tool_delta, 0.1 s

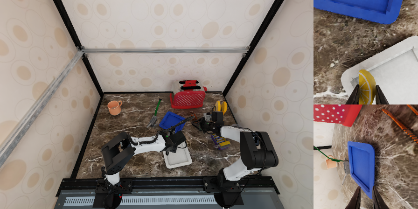R 261 797 492, -63 57 53, 49 82 -31, 18. L 82 821 342, 12 91 39, 95 0 -30, 24. Camera 879, 0 77 64, 100 0 0

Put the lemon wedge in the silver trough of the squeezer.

R559508455464509485510 L565452484492509508498
